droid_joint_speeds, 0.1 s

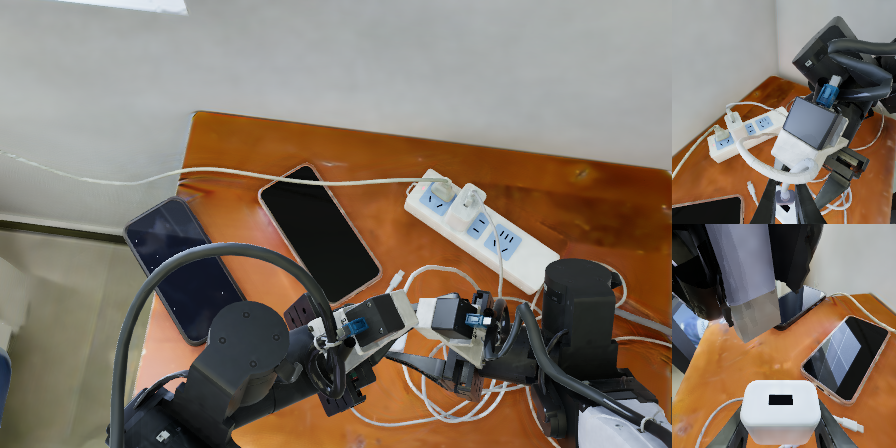R joints 12 99 35 14 -63 -44, 279 -16 82, 10 94 -33, 99 -12 -4, 43. L joints -29 68 30 12 27 13, 276 -7 177, 50 -78 -38, -85 -53 -2, 12. Camera 165 35 846, 28 4 -96, 13 -99 0

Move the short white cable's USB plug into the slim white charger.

[0.00, 0.02, -0.01, 0.05, 0.01, 0.00, 1.00, -0.03, 0.02, 0.04, -0.03, -0.05, -0.02, 1.00]
